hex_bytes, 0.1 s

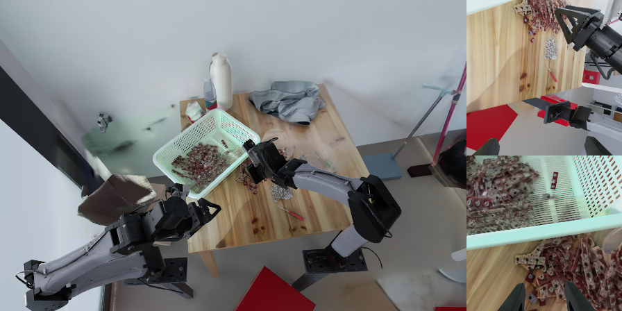R 54 860 513, -40 74 54, 79 -2 61, 39. L -87 761 287, 65 62 43, 61 -77 19, 79. Camera 976, -2 84 55, 100 2 0

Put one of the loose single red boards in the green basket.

73F7EC81D80B8157E490F800800800800800800221
